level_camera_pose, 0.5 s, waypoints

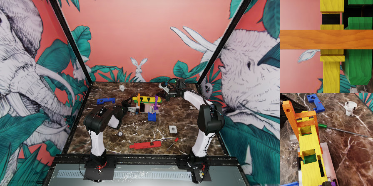R 151 690 560, -87 44 23, 27 2 96, 0. L -62 739 552, 44 0 90, 1 100 -1, 0. Camera 874, 1 77 64, 100 -1 0
R538673390413544523527502596000 L484685388544500590501600499000

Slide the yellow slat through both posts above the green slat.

R539680389416550522530508595000 L487685389543500590501600499000
